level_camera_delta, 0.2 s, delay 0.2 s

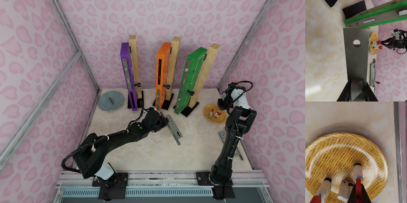R 537 815 579, 4 99 10, 97 -1 -25, 6. L 86 719 411, 67 54 51, 57 -81 11, 20. Camera 883, 0 78 63, 100 0 0

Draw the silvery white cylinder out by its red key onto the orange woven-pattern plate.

R499499500500500500518 L500500500500500500480
